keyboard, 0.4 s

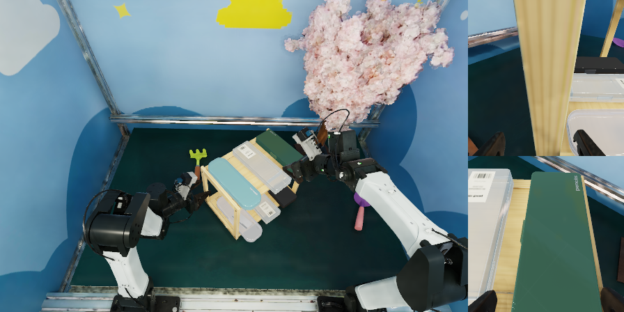R 210 634 512, -51 62 60, 76 0 65, 91. L -100 771 497, 76 16 63, 64 -2 -77, 55. Camera 877, 1 77 64, 100 -1 0

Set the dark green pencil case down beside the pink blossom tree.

L> a1 x1
